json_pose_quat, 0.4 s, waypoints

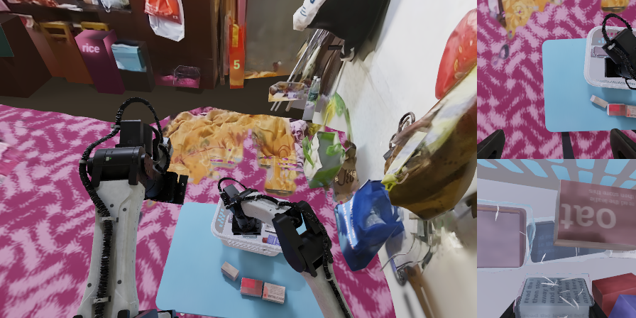R 375 37 44, 14 -16 -98, 2 -99 17, 51. L 277 269 403, 44 -2 -90, -3 -100 1, 94. Camera -81 64 934, 68 4 -73, 10 -99 3
{"right": {"position": [0.375, 0.037, 0.044], "rotation": [0.083, 0.994, 0.016, 0.071], "gripper": 0.051}, "left": {"position": [0.277, 0.269, 0.403], "rotation": [0.007, 0.973, -0.013, 0.228], "gripper": 0.094}}

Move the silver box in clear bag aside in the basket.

{"right": {"position": [0.372, 0.035, 0.036], "rotation": [0.089, 0.994, 0.017, 0.064], "gripper": 0.045}}
